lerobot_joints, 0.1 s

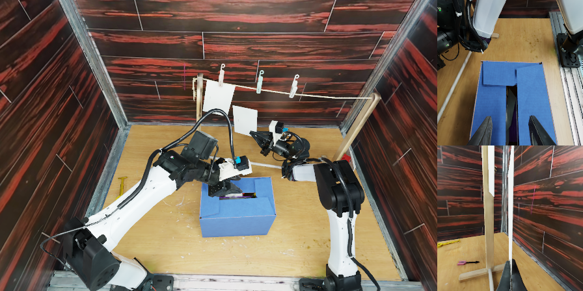R joints 14 130 74 77 -51 14, 506 -65 218, 41 89 22, 91 -42 2, 1. L joints -35 84 80 -47 36 38, 247 5 268, 7 -77 -64, -100 -6 -3, 42. Camera -101 53 893, 63 2 -78, 3 -100 0
{"right_j1.pos": 14.3, "right_j2.pos": 130.3, "right_j3.pos": 73.9, "right_j4.pos": 77.0, "right_j5.pos": -51.4, "right_j6.pos": 14.2, "right_grip.pos": 1, "left_j1.pos": -35.4, "left_j2.pos": 84.3, "left_j3.pos": 80.3, "left_j4.pos": -46.9, "left_j5.pos": 35.6, "left_j6.pos": 37.9, "left_grip.pos": 46}

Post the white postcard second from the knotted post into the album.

{"right_j1.pos": 14.2, "right_j2.pos": 114.1, "right_j3.pos": 62.6, "right_j4.pos": 60.3, "right_j5.pos": -49.2, "right_j6.pos": 5.0, "right_grip.pos": 0, "left_j1.pos": -33.0, "left_j2.pos": 82.4, "left_j3.pos": 88.0, "left_j4.pos": -55.9, "left_j5.pos": 35.7, "left_j6.pos": 47.1, "left_grip.pos": 55}
